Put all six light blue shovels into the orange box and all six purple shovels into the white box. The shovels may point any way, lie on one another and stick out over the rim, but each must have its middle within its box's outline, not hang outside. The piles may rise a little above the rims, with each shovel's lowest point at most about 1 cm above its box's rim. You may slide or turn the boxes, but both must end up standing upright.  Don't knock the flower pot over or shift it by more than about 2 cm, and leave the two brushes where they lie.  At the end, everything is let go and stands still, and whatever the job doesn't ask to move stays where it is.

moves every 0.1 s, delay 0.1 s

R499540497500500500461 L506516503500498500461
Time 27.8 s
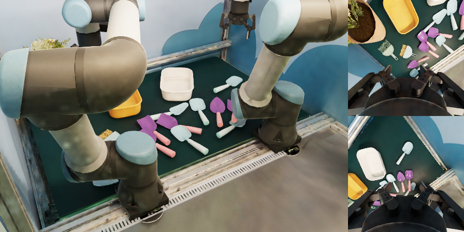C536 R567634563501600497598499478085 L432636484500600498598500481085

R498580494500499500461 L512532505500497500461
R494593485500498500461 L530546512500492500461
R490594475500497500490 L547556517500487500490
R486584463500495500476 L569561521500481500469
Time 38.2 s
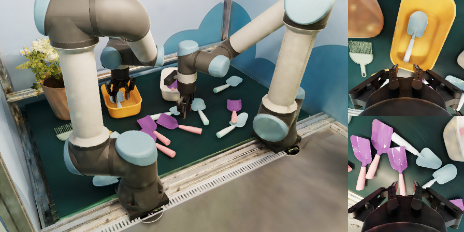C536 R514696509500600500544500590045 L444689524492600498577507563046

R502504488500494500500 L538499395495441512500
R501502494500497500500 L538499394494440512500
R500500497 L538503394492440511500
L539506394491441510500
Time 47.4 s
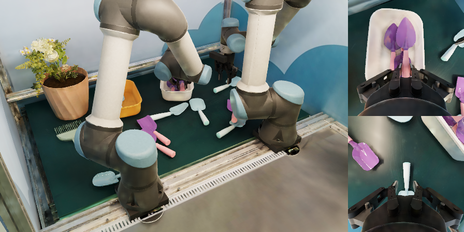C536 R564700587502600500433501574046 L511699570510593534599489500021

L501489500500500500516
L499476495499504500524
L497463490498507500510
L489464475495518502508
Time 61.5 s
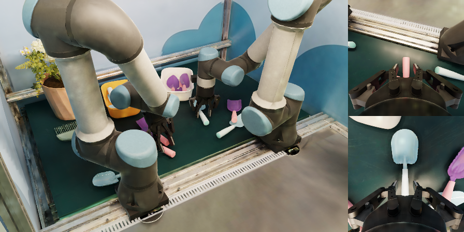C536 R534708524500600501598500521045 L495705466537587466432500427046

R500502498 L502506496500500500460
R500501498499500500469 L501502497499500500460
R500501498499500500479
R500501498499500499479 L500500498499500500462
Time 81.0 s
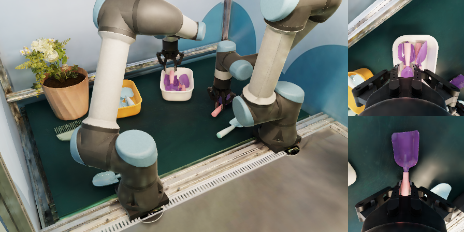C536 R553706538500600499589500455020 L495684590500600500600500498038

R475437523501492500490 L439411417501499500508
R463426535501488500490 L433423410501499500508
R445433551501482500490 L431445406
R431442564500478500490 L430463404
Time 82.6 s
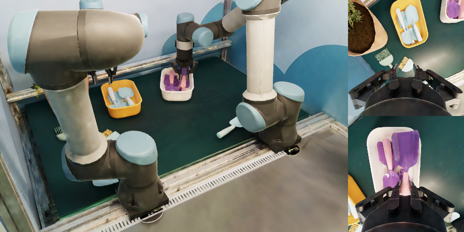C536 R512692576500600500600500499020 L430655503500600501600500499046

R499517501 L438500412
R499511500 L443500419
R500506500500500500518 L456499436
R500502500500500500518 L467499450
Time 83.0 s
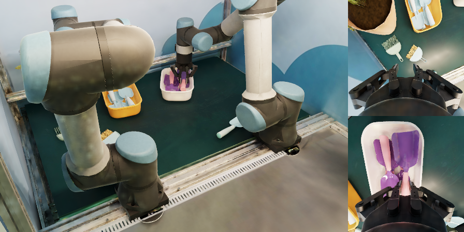C536 R512696576500600500600500499020 L416656484500600500600500500046

R500495500500500500518 L479499467
R500488500500500500518 L488499480
R503474494500501500520 L494500489
R505462489501503500508 L498500494
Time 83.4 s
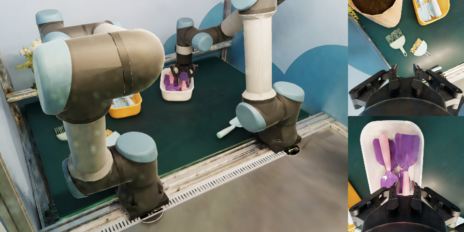C536 R512696576500600500600500499038 L408655473500600500600500500046

R514462471504508500508 L500500497
R523466455506513500508
R535476433509519499500
R545486415511524498500
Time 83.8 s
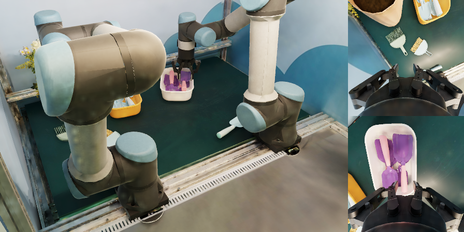C536 R514688572500600501600500495046 L408656472500600500600500500046

R552492402513527497500
R556496394514530497500
R559502390514531496500
R560506388514531496500
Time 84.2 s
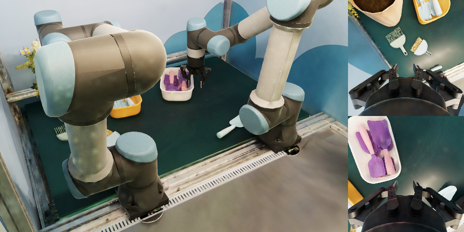C536 R525685551504599510597499475046 L408655471500600501600500500046

R561518388514531495500
R562528388513531494500
R558536397512529493500
R553541406511527493500
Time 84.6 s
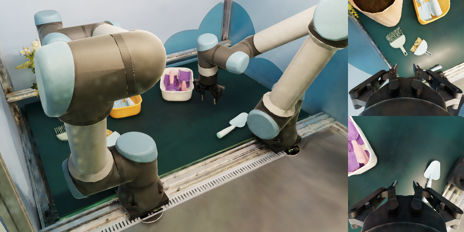C536 R539687523512597519587499451046 L408655472500600501600500500046

R543536427508521494500
R533530445507516496500
R522520465504510497500
R513512479503506498500
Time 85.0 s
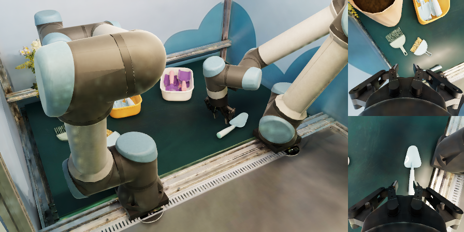C536 R551696502521595524575500434046 L408655472500600501600500500046

R507507489501503499500
R504503495
R502502498
hold
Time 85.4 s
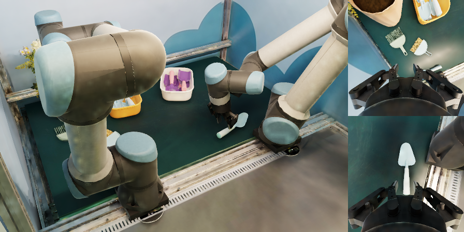C536 R554699497524594525571500430046 L408656472500600500600500500046

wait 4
R503505502
R507510504500498500500
R510519506
R511526508
R510527508
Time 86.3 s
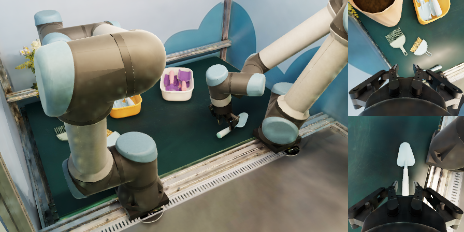C536 R556702498524594524572500431046 L408655472500600500600500500046

R509526508
R506517506500500500460
R503508504500500500460
R501503502500500500460
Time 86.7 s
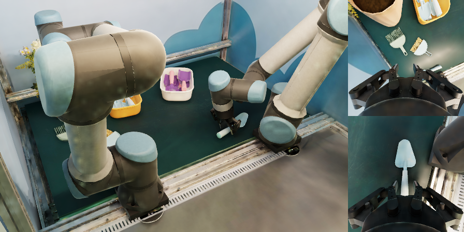C536 R558707499524594524572500431046 L408655472500600501600500500046

hold
R500499501500500500469
R500499501500500500480
R500499501500500500479
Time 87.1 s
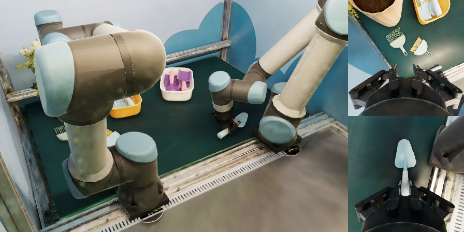C536 R558708499524594524572499431020 L408655472500600501600500500046

R498493500500500500479
R497487499
R487469498500498500490
R478452498501497500490
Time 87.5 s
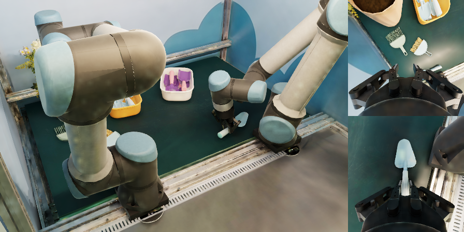C536 R558707499524594524573499431020 L408655472500600501600500500046

R457437503501491501490
R440428509501486501490
R419434521500480501490
R404444530500474501490
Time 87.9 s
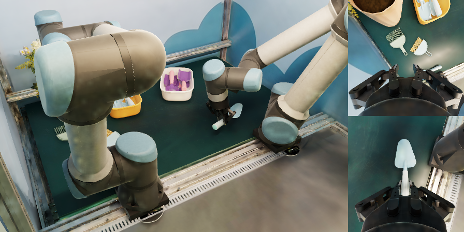C536 R552696500523594525575499434020 L408655472500600501600500500046

R393462539500471500490
R388477546500468500490
R384488550501467500490
R383494552501466501490
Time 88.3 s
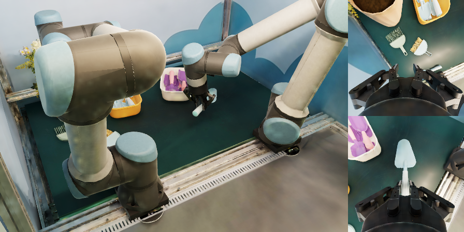C536 R526684508516594530589499455020 L408655472500600501600500500046

R383498553501466501490
R383499554501466501490
R383500554500466501490
R382500555500466500490
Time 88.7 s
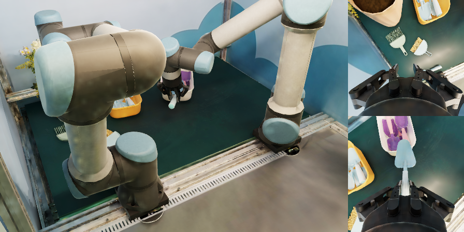C536 R498683520507594533598500482020 L408655472500600501600500500046

R383500554500466500490
R383500554500466500490
R393503550500469501490
R402505545500472501490
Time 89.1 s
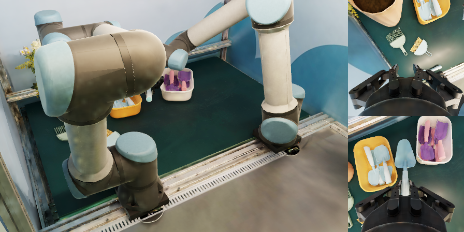C536 R470683533497594533600499510020 L408655472500600501600500500046

R423512536501478501490
R440518527501483501490
R461527518501489501490
R476533511500494501490
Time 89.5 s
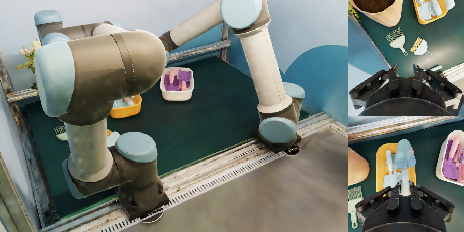C536 R452684541491594532596500528020 L408655472500600501600500500046

R487535506500497500490
R493535503
R496530502
R497525501
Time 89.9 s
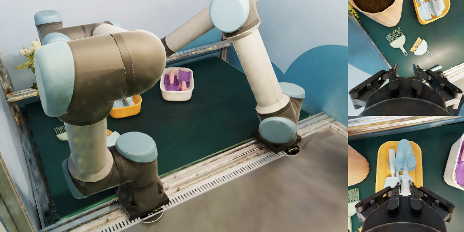C536 R447693544489594532594500533020 L408655472500600501600500500046

R498518500
R499513500
R500508500500500500517
R500504500500500500517
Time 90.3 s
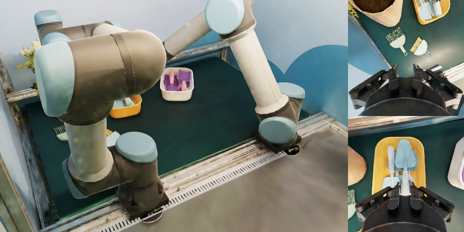C536 R446697544489594532594500533020 L408655472500600501600500500046

R500497500500500500517
R500490500500500500517
R502473494500496500510
R503457488501493501500
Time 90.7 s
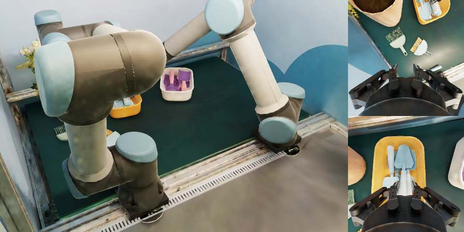C536 R446697544489594532594500533037 L408655472500600501600500500046

R508452470502483501500
R513452453502475502500
R521464429503463502500
R527476411504454503500
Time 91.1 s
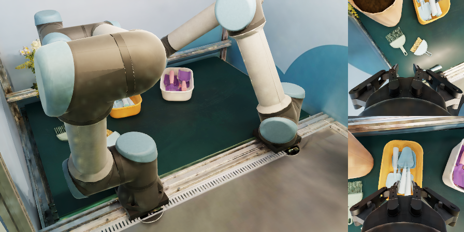C536 R448687539485594531590500544036 L408655472500600501600500500046

R531486398504446504500
R534492390504442505500
R535495386504440506500
R536497383503439506500
